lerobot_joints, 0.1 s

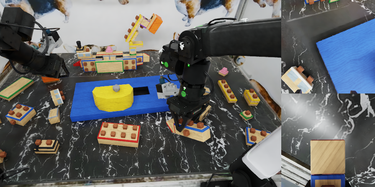R joints 31 81 59 -75 -11 -2, 156 -175 96, -20 8 -98, 54 -82 -18, 32. L joints -9 83 61 -33 11 6, 367 215 143, 53 -28 -80, -33 -94 10, 50. Camera -158 -35 505, 74 -4 -67, -6 -100 0
{"right_j1.pos": 30.9, "right_j2.pos": 81.2, "right_j3.pos": 59.3, "right_j4.pos": -75.1, "right_j5.pos": -10.5, "right_j6.pos": -1.8, "right_grip.pos": 34, "left_j1.pos": -8.5, "left_j2.pos": 83.2, "left_j3.pos": 61.4, "left_j4.pos": -32.7, "left_j5.pos": 11.1, "left_j6.pos": 5.8, "left_grip.pos": 54}

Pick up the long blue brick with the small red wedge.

{"right_j1.pos": 35.1, "right_j2.pos": 79.1, "right_j3.pos": 56.4, "right_j4.pos": -71.1, "right_j5.pos": -3.8, "right_j6.pos": 14.9, "right_grip.pos": 0, "left_j1.pos": -8.4, "left_j2.pos": 84.2, "left_j3.pos": 62.4, "left_j4.pos": -34.4, "left_j5.pos": 10.0, "left_j6.pos": 6.6, "left_grip.pos": 56}
